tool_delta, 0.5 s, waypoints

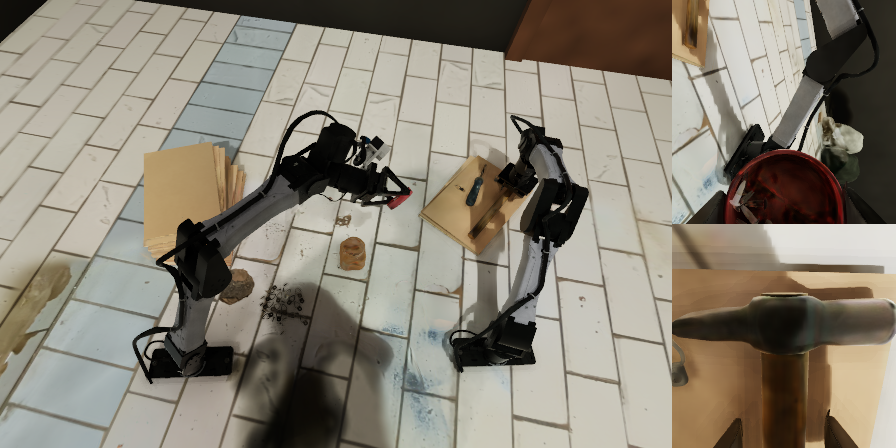R 568 960 692, 12 99 11, 72 -1 -69, 43. L 144 671 472, 93 34 -12, 30 -91 -29, 63. Camera 991, 1 86 51, 100 -1 0

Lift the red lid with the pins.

R491503437504517487543 L500500500500500500460
